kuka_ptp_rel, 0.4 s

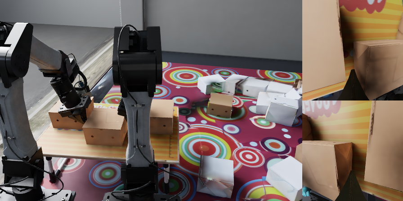R joints 5 91 54 -43 -14 9, 297 -78 57, 17 26 -95, -2 -96 -27, 0. L joints -2 96 59 -46 17 1, 307 85 53, 12 -30 -95, -9 -95 29, 0. Camera -430 -195 579, 86 5 -50, 6 -100 0

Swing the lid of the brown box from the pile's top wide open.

R: PTP_REL {A1 0.05, A2 -0.12, A3 0.03, A4 -0.08, A5 0.00, A6 0.01}
L: PTP_REL {A1 -0.12, A2 0.10, A3 0.16, A4 0.02, A5 0.05, A6 0.07}
